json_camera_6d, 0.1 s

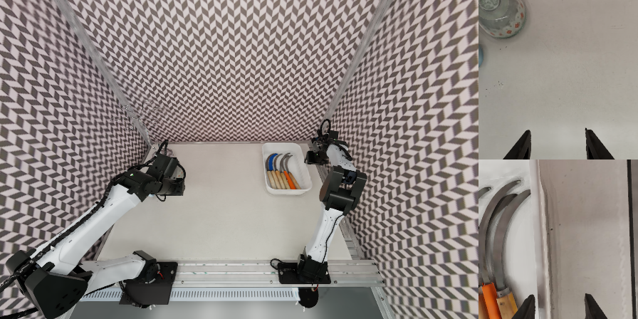R 400 11 892, -10 26 96, 99 9 8, 39. L -264 121 671, 1 21 98, 100 1 -1, 46. Camera 798, -1 -63 -78
{"right": {"position": [0.400, 0.011, 0.892], "rotation": [0.065, -0.962, 0.266, 0.993, 0.089, 0.079], "gripper": 0.039}, "left": {"position": [-0.264, 0.121, 0.671], "rotation": [0.011, -0.977, 0.214, 1.000, 0.008, -0.012], "gripper": 0.046}}

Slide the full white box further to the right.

{"right": {"position": [0.385, -0.003, 0.822], "rotation": [0.059, -0.974, 0.221, 0.995, 0.076, 0.068], "gripper": 0.040}, "left": {"position": [-0.264, 0.120, 0.671], "rotation": [0.010, -0.977, 0.213, 1.000, 0.008, -0.012], "gripper": 0.046}}
